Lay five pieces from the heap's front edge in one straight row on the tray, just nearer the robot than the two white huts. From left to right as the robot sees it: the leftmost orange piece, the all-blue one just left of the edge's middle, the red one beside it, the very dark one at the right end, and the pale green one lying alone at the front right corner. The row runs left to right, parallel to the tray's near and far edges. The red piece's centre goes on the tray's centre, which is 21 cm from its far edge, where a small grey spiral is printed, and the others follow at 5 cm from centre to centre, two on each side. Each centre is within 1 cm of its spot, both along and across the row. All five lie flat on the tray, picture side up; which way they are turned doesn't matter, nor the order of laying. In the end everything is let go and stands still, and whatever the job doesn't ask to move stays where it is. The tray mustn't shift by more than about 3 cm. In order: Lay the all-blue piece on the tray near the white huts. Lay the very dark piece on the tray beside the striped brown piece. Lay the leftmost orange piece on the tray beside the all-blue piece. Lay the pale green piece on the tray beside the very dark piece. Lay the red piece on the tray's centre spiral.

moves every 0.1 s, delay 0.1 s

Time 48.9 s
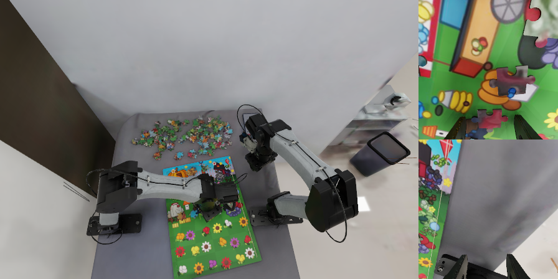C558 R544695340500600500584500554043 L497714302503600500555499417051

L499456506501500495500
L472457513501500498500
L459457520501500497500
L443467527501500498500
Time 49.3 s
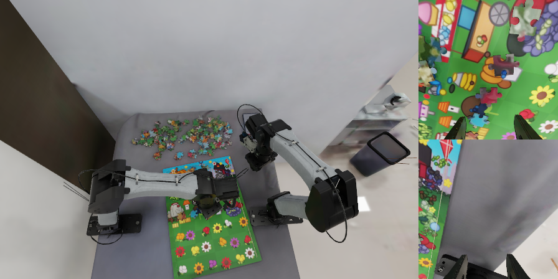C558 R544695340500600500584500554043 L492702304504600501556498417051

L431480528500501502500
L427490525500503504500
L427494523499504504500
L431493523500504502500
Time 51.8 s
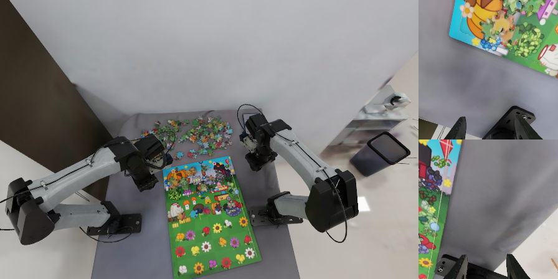C558 R544695340500600500584500554043 L440692323501600501555500416051

hold
hold
hold
hold
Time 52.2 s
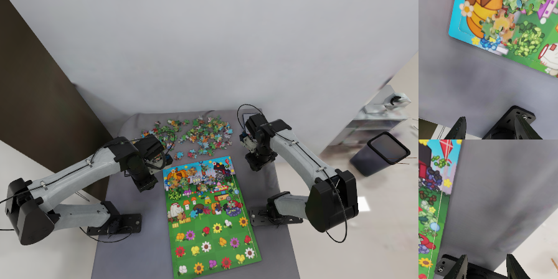C558 R544695340500600500584500554043 L440693323501600501555500416051

hold
hold
hold
hold
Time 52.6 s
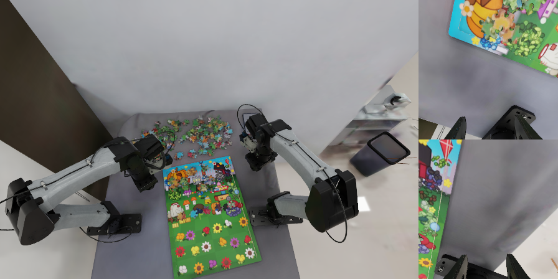C558 R544695340500600500584500554043 L440693323501600501555500416051

hold
hold
hold
hold
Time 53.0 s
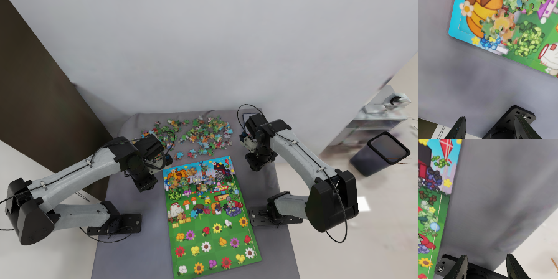C558 R544695340500600500584500554043 L440693323501600501555500416051

done
